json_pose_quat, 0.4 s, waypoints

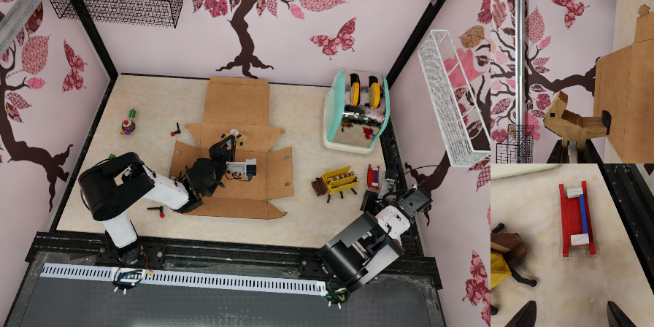R 213 -450 48, 66 -9 -75, -16 -99 -3, 58. L 325 21 172, 94 -35 0, 0 0 -100, 17. Camera -184 -35 915, 50 1 -87, 6 -100 2
{"right": {"position": [0.213, -0.450, 0.048], "rotation": [0.016, 0.931, -0.082, 0.356], "gripper": 0.058}, "left": {"position": [0.325, 0.021, 0.172], "rotation": [0.404, -0.402, 0.580, -0.583], "gripper": 0.017}}

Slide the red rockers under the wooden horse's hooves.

{"right": {"position": [0.228, -0.463, 0.045], "rotation": [0.033, 0.922, -0.079, 0.377]}, "left": {"gripper": 0.009}}
